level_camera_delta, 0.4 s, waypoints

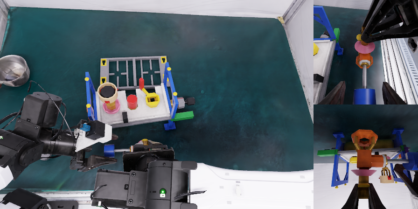R -1 539 157, -10 72 69, -100 -6 -8, 16. L -85 572 158, 88 47 2, 5 -4 -100, 54. Camera 724, 4 90 44, 100 -5 0

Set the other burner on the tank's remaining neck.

R509500501501501495484 L487482499500499501501
